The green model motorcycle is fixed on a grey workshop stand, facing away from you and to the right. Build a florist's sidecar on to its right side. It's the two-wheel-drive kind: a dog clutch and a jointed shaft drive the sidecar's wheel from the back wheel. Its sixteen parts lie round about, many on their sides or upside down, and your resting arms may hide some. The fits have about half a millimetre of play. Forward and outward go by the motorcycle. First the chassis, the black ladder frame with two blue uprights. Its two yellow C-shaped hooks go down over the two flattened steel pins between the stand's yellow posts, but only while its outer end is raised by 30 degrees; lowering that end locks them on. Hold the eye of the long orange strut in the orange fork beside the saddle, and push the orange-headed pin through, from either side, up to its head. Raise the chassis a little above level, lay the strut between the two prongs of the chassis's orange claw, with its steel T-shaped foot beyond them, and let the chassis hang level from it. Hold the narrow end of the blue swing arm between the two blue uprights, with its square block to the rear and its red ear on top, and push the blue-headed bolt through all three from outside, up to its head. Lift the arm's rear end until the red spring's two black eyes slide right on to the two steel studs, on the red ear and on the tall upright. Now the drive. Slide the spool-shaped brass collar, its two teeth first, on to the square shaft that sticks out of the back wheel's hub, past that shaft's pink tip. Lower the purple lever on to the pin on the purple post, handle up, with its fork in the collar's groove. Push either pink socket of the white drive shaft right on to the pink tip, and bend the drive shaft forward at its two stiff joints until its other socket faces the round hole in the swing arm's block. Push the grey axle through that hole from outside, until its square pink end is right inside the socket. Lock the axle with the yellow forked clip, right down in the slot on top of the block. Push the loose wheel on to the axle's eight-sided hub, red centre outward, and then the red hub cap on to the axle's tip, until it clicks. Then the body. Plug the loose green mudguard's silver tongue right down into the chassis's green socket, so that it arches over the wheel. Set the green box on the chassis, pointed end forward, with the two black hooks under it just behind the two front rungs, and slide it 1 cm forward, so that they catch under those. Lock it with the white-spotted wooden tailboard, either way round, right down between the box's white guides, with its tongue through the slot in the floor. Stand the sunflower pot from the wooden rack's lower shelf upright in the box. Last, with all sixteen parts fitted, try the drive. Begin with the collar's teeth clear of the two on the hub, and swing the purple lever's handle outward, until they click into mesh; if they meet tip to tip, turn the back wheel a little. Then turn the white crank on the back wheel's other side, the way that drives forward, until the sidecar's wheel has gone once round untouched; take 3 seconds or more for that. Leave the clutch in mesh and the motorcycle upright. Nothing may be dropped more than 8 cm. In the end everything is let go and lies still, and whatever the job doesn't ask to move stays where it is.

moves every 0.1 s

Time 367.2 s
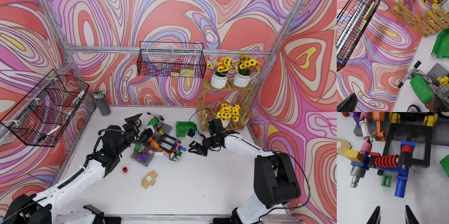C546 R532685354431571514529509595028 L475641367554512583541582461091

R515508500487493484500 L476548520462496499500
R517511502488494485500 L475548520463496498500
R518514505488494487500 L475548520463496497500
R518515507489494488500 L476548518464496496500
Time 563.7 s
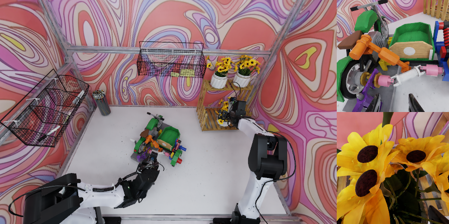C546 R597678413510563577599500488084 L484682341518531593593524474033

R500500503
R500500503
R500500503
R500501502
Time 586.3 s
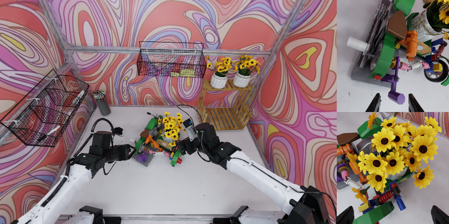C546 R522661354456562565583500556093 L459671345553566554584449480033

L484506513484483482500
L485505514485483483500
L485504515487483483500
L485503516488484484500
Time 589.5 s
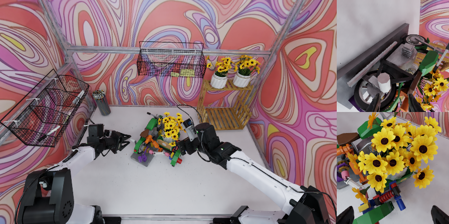C546 R522661354456562565583500556093 L451679365564553555527417549033

L492511498497497502500
L495506500499498502500
L497503500
L499502499
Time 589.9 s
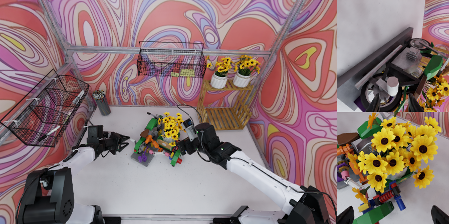C546 R522661354456562565583500556093 L449681365562555556527418551033

hold
hold
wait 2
L503502506
L506505510501500499500
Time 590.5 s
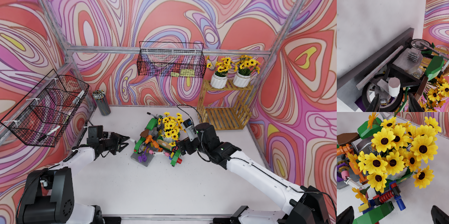C546 R522661354456562565583500556093 L449682365561556556527419551033

L507506513
L507504513502499499500
L509501512502499498500
L508498510503499498500
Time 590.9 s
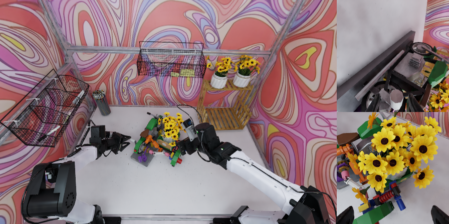C546 R522661354456562565583500556093 L450684368561555557527418551033

L508500508501499498500
L508503505
L510505504498500499500
L509505502
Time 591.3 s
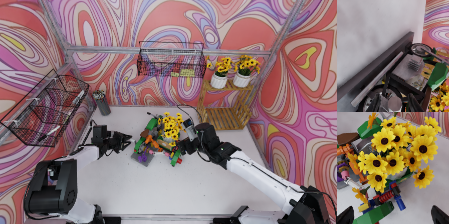C546 R522661354456562565583500556093 L451685369561555557526418550033

L507503502
L505500502
L505499502
L505499502
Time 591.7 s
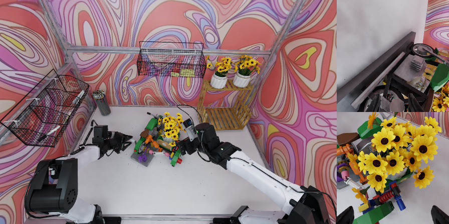C546 R522661354456562565583500556093 L452686369561555557527418551033

L505499501
L504499501
L502499501
L501499502
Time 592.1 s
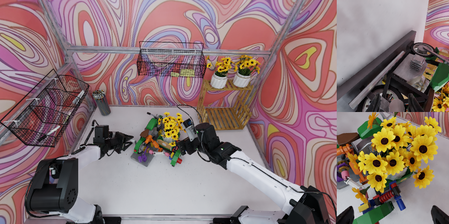C546 R522661354456562565583500556093 L453686369561555557526418552033

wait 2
L500498501
L500498501
L500498501
L500498501
L500498501
L500498501
L500498501501501500495
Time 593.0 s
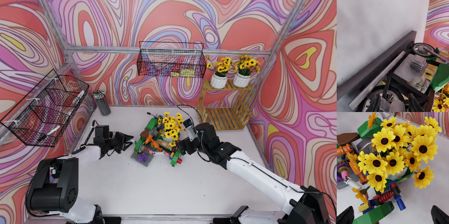C546 R522661354456562565583500556093 L453686369561555556525419552032

L500498501501501500495
L500498500500501500490
L500499500500501500490
L500501499500501500490
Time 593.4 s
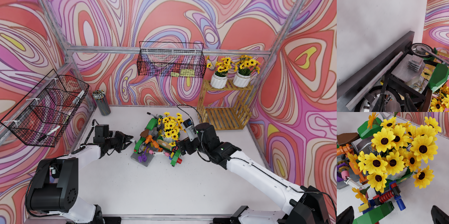C546 R522661354456562565583500556093 L453685370561555557526418551022

L500502498499501500490
L500502498499501500490
L500500498500501500492
L501500498500501500495
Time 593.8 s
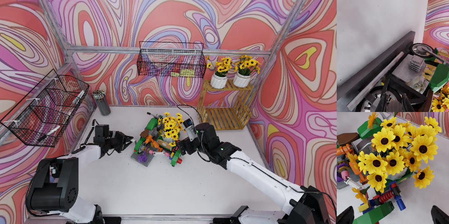C546 R522661354456562565583500556093 L453686370561555557526418551017

L501500498500501500495
L501500498500501500505
hold
L501500498
L501500498
L501500498
L502500503
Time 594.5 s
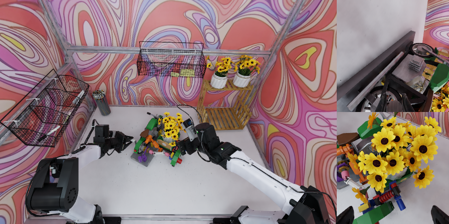C546 R522661354456562565583500556093 L453686370561555557526418551017

L503500507500499500500
L504501511
L505501514
L505503515
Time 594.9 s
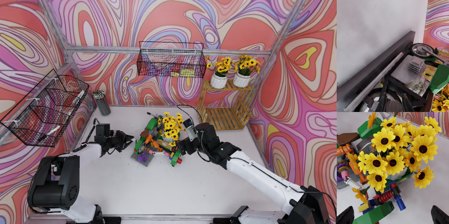C546 R522661354456562565583500556093 L454686372562555556527418551017

L505504514501498500500
L505506514
L505508513502498500500
L504511512
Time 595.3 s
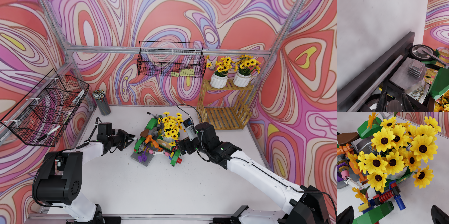C546 R522661354456562565583500556093 L455688374562555556527418550017

L503512510
L502514508
L501516506
L501518503
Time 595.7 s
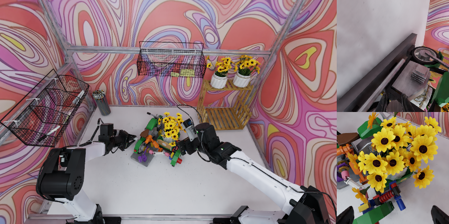C546 R522661354456562565583500556093 L456691376563554556527417550017

L500519501
L499519499
L498520497
L497520494
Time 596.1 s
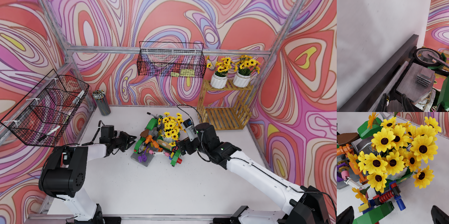C546 R522661354456562565583500556093 L456693376563553557526416548017

L497520492498498501500
L496520491497498501500
L495520488496499501500
L494520486495499501500
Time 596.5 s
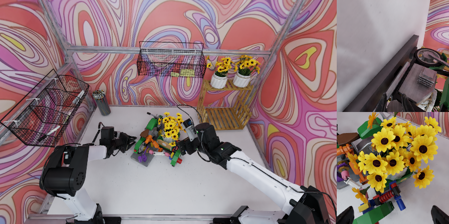C546 R522661354456562565583500556093 L456694376563551559526415547017

L494520483495499501500
L493520481494500501500
L492519478493500501500
L491517477493500501500
